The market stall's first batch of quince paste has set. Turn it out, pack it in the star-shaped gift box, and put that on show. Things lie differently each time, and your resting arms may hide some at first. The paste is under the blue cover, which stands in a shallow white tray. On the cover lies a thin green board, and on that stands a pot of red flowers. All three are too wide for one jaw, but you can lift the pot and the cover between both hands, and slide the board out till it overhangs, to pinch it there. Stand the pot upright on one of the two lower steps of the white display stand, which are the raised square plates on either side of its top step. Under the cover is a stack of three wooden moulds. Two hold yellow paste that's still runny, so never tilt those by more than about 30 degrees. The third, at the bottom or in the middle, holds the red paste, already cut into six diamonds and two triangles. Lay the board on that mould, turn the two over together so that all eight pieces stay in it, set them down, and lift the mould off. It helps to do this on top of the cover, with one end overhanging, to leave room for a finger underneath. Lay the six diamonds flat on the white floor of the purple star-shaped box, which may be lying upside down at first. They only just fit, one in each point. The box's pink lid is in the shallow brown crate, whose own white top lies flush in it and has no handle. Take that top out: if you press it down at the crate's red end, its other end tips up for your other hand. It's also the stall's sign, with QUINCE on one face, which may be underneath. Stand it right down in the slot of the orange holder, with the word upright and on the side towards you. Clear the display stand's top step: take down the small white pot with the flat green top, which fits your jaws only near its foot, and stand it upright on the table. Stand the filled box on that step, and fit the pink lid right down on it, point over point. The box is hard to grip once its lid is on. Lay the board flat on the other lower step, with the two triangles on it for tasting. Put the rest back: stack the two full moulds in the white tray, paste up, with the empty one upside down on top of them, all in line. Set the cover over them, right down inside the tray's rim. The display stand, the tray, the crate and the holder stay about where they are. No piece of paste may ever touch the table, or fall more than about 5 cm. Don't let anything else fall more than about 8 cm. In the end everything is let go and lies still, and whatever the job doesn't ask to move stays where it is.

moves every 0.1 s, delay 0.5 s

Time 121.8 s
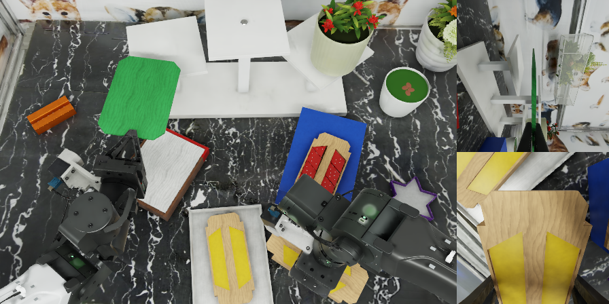C563 R530685287494600505556500583076 L453659335509504600504400504003

R472508510502519497490
R471515513503519497490
R470519515504520499490
R472517515504517500490
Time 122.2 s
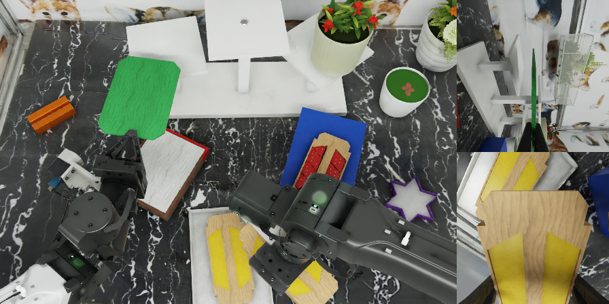C563 R517679285498600501573501569076 L453659335509504600504400504003

R471520515504519502490
R471521514505521503490
R471523512505522504490
R473523510504521504490
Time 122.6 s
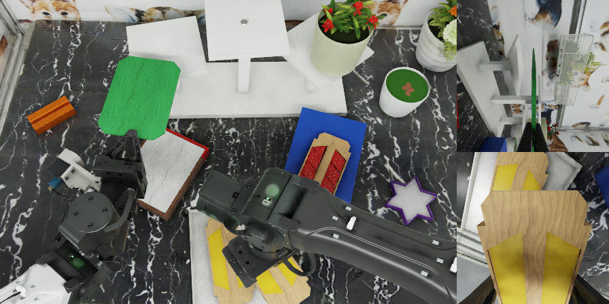C563 R508684287504600498586498552076 L453659335509504600504400504003

R479514509504516504490
R484513508504512504490
R487512506503508504490
R489514505503506503490
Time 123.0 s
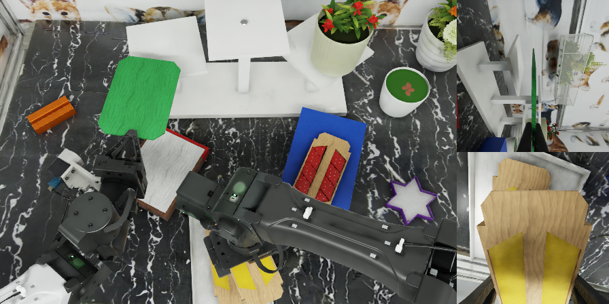C563 R502691290505600497593496536076 L453659335509504600504400504003

R494513503502503502490
R498514501
R499513501
R499513501
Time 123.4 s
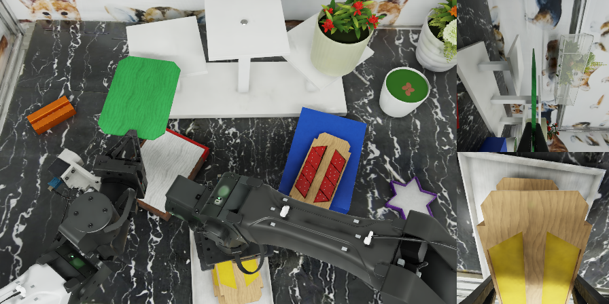C563 R496697292502600499598498519076 L453659335509504600504400504003

R500512502
R500512501
R500513501
R500512501
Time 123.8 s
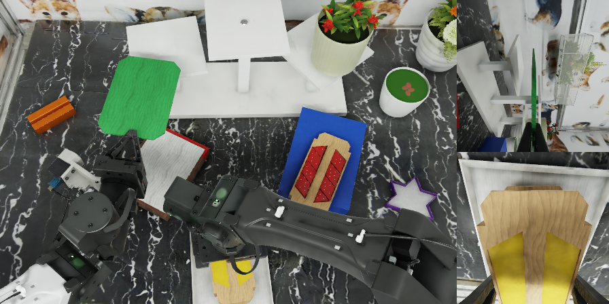C563 R495700292500600499599500516076 L453659335509504600504400504003

R501509501
R501506501
R501505501
R501504501
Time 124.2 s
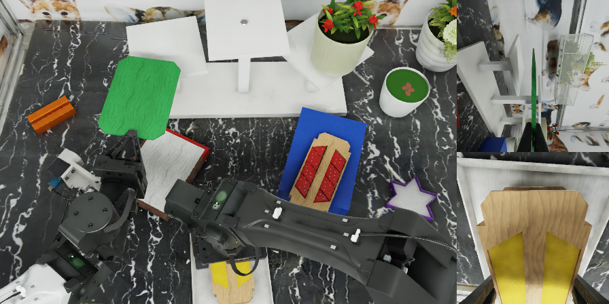C563 R495703292500600499599500516076 L453659335509504600504400504003

R502504501
R502504501
R501503501
R501501501
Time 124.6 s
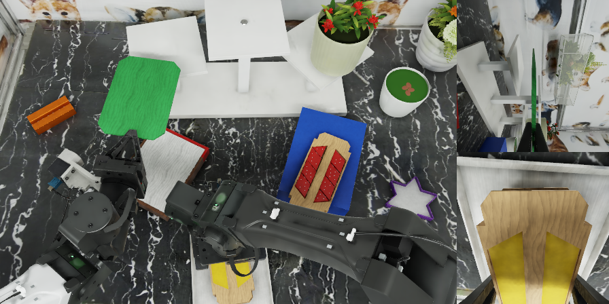C563 R494704292499600499599501516076 L453659335509504600504400504003

hold
hold
hold
hold
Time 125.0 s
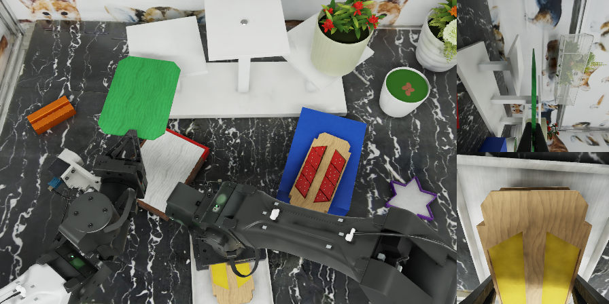C563 R495705292500600499599501516076 L453659335509504600504400504003

hold
hold
R500500501500500499516
R500500501500500499516
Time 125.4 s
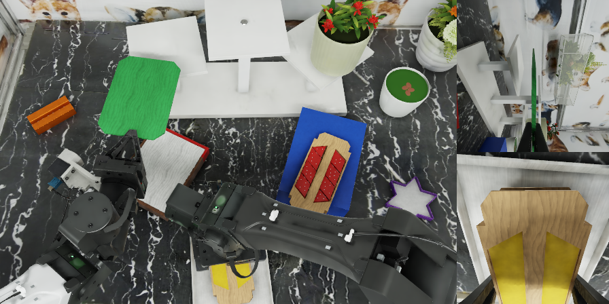C563 R495705292500600500599500516076 L453659335509504600504400504003

R500500501500500499513
hold
hold
hold
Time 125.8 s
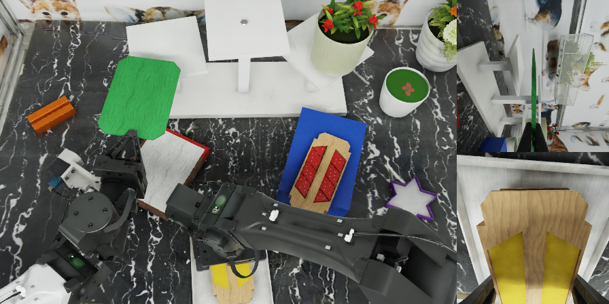C563 R495705292500600500599500516077 L453659335509504600504400504003

R499498500
R499498500
hold
hold
